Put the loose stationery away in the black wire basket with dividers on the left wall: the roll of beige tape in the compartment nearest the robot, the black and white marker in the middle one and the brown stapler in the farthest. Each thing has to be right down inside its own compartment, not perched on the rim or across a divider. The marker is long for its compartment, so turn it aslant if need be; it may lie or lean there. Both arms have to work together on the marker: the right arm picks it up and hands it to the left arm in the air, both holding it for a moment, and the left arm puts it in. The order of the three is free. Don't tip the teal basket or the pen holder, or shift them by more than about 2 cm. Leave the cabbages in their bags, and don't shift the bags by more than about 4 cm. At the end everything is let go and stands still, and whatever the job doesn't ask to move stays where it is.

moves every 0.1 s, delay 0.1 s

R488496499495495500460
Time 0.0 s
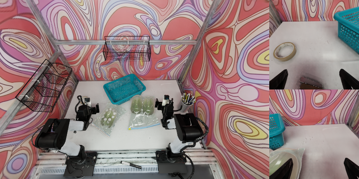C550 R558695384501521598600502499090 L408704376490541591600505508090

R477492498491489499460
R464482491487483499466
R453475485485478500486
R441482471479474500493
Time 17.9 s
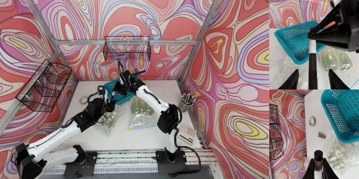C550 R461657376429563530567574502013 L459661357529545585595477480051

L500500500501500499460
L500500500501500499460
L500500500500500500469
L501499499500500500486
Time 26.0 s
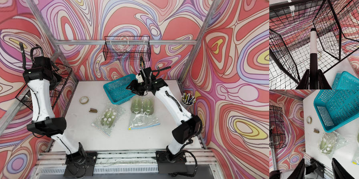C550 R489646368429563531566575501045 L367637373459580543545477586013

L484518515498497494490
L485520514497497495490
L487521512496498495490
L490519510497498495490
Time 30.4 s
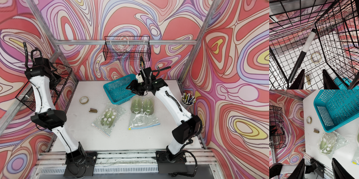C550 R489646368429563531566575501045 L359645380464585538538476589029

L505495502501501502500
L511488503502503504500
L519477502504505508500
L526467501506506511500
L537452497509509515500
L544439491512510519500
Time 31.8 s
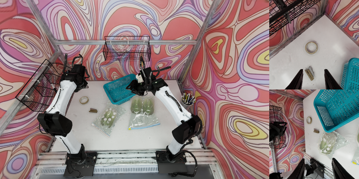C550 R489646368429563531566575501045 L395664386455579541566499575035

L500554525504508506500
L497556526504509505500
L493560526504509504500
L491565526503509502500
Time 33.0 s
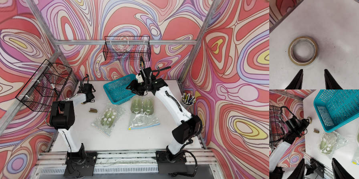C550 R489646368429563531566575501045 L390709395458579545575502566035

L501498502
hold
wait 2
L495504509
L489508517
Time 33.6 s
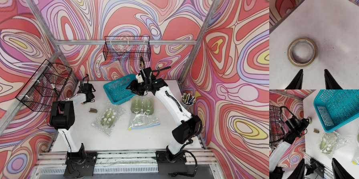C550 R489646368429563531566575501045 L390708396458578546576502565035

L484516525
L482518528
L487512522
L493512516
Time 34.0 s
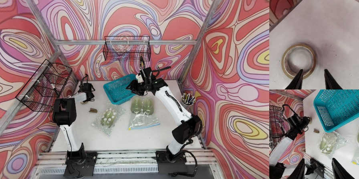C550 R489646368429563531566575501045 L386714401458579545575503566035

L496512513
L497514512
L498515510
L499512508
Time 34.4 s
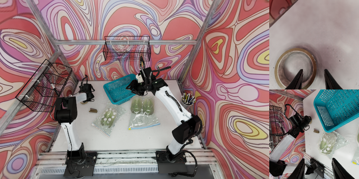C550 R489646368429563531566575501045 L384719404458578545576503565035

L499510507
L499511505
L499513503
L499515501
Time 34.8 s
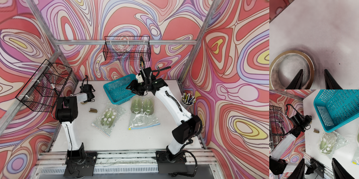C550 R489646368429563531566575501045 L384720405458577547576502565035

L500515500
L500513498
L500511498
L499510497
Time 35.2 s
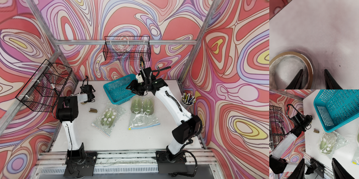C550 R489646368429563531566575501045 L384722406458577548576501565035

L500510497
L500510497
L500510497
L500510497
L500510497
L500510497
L500510496
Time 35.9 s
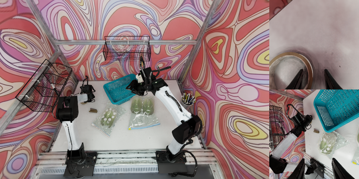C550 R489646368429563531566575501045 L384722406457576548576501565035

L501509496497501499500
L501508495497501499500
L502507495497501499500
L502507495497500499500
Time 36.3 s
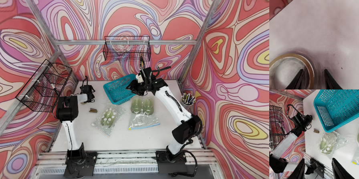C550 R489646368429563531566575501045 L383723406457576549576501565035

L502506495497500499500
L502506495497500499500
L501506495497500499500
L501506495497500499500
L501506495497500499500
L502506495497500499500
L502506495497500499500
L502506495497500499500
L501506495497500499500
L501506495497500499500
L501506495
L501506495497500499464
L501506495497500499464
L503505497498501498486
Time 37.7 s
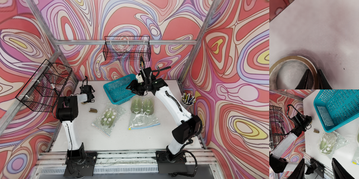C550 R489646368429563531566575501045 L382723406457576548576502565013

L505505495497501498489
L505504495497501498489
L504504495497500498489
L504504495497500499490
L504504495497501499490
L504489495497500499490
L504473495497500499490
L511449490498497499490
L517425485500494500490
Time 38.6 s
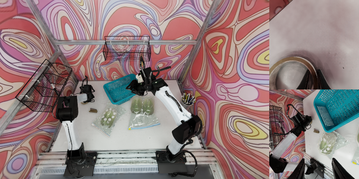C550 R489646368429563531566575501045 L383723405458579545576503565011

L524402480506490502490
L526388478512486505490
L522387471513485507490
L517394465512485509490
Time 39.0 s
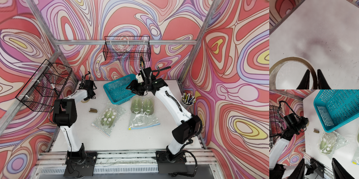C550 R489646368429563531566575501045 L394699398455579543572503570011

L510399461510486510490
L508399459510488511490
L504397457511490511490
L503395454512492512490
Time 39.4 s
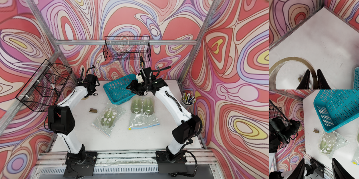C550 R489646368429563531566575501045 L401675389447573543566504575011

L496396449512493513490
L492398446511493514490
L478403443510492516490
L467407441509490518490
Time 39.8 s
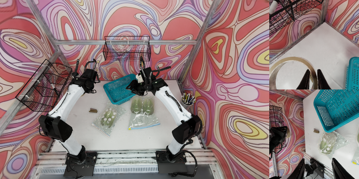C550 R489646368429563531566575501045 L402649378439564547563504577011

L447418444505486522490
L433425448501483526490
L421447456499479522490
L417465461497477517490
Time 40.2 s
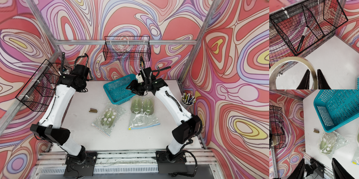C550 R489646368429563531566575501045 L386632367423551537550515585011

L444473471500485511490
L473476480502492508490
L495477489504499506490
L499478490506499505490
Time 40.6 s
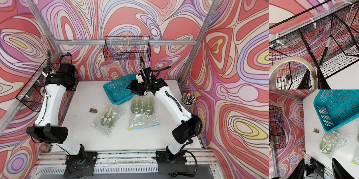C550 R489646368429563531566575501045 L372631362416549524538522590011

L498478490506499505490
L498478490506499505490
L498478490506499505490
L498478490507499505490
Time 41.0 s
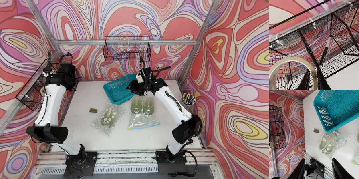C550 R489646368429563531566575501045 L372631362416549524539523589011

L498478490507498505490
L498478490507498505490
L498477489507498505490
L498477489507498505490
L498477489507498505490
L498477489507498505490
L498477489507498505490
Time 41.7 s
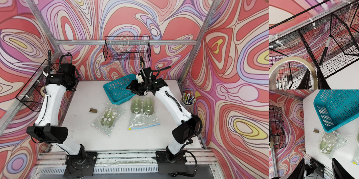C550 R489646368429563531566575501045 L372631362416548524538523589011

L499479490507499504490
L499482492506499503490
L499488495505499501490
L499494499
